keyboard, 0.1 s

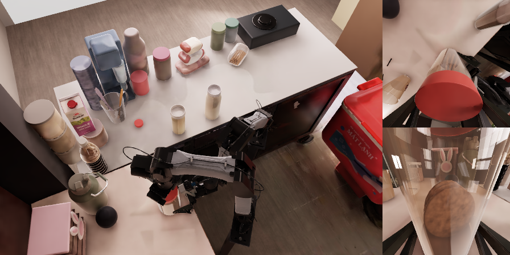R -75 1170 380, -93 1 -36, -37 -2 93, 90. L -85 1036 371, -1 100 -3, 52 3 85, 86. Camera 1209, 0 85 53, 100 0 0

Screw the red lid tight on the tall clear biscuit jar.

R> x3 L> e8 x11
